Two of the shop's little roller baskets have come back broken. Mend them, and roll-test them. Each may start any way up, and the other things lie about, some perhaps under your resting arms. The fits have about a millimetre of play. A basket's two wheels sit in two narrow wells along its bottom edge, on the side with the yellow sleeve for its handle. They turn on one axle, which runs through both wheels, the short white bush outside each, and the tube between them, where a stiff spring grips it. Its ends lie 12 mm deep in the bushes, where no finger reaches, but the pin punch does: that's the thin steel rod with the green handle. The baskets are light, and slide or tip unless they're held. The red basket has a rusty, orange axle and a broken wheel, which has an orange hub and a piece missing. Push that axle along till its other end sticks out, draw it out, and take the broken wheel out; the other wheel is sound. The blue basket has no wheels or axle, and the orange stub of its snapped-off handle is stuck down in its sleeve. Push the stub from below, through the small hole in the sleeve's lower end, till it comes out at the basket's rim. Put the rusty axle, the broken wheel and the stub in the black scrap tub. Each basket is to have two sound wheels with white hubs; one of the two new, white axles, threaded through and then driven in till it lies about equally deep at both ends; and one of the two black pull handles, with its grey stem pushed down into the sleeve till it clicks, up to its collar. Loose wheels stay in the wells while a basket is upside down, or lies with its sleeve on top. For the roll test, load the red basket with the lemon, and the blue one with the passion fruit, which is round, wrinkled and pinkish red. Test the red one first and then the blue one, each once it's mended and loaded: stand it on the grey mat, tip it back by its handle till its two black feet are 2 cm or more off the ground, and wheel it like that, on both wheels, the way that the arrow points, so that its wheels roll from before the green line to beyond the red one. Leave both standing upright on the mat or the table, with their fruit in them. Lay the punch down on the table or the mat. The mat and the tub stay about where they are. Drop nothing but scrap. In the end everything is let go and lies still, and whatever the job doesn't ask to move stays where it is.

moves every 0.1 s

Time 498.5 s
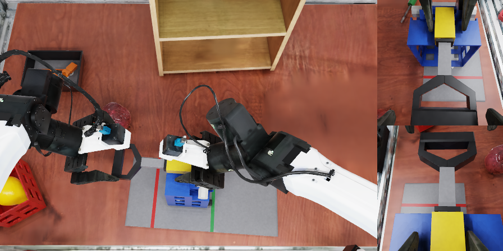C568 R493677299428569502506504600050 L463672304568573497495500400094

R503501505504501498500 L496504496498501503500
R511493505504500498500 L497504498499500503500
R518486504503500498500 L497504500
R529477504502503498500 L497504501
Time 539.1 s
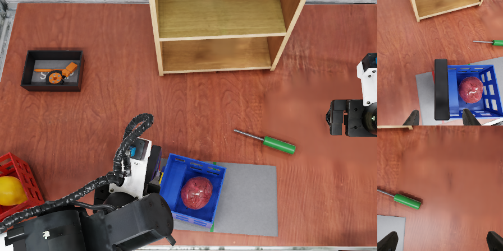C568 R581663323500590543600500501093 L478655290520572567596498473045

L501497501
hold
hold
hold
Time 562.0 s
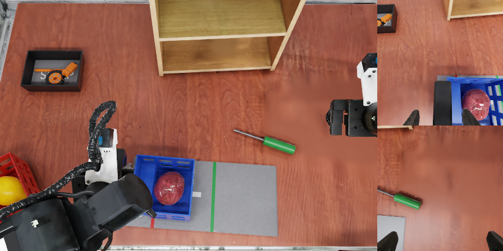C568 R581663323500590543600500501093 L464661296504572569600499494045

L502502498
L501497493
L500492488
L499483479
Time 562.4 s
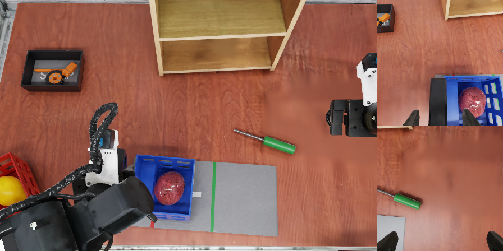C568 R581663323500590543600500501093 L466659294507572569600497493045

L495478473
L491484480
L486494490499496504500
L484503498499496505500
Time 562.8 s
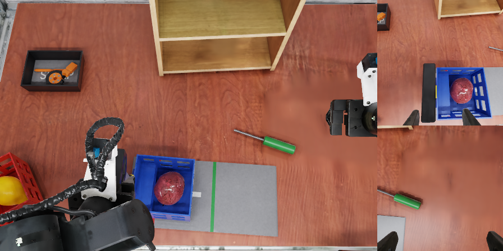C568 R581663323500590543600500501093 L467653288510573568599494491045

L487504499500497505500
L490503500500498504500
L491502500500498504500
L493502501500498503500
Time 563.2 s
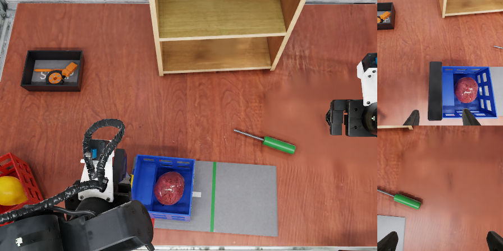C568 R581663323500590543600500501093 L465653287507573568600497492045

L496502500
L498501501
hold
hold
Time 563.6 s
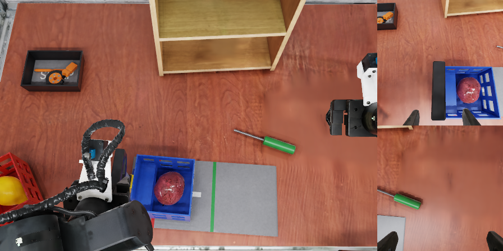C568 R581663323500590543600500501093 L465653288506573568600498493045

hold
hold
hold
hold
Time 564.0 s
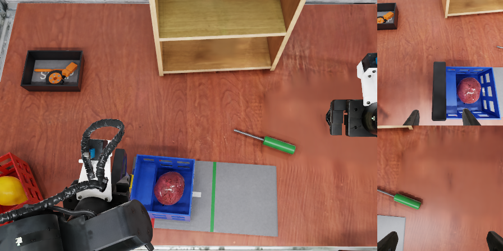C568 R581663323500590543600500501093 L464653288506573568600498494045

hold
hold
hold
hold
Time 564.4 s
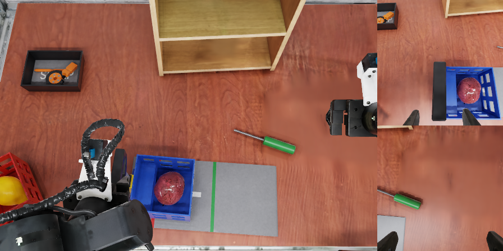C568 R581663323500590543600500501093 L464653288506573568600498494045

hold
hold
hold
hold
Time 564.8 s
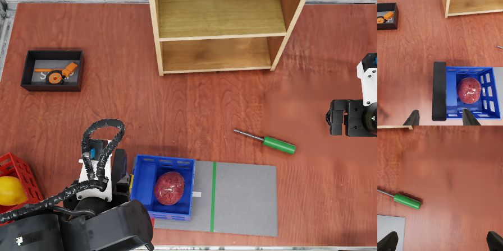C568 R581663323500590543600500501093 L464654288506573568600498494045

done
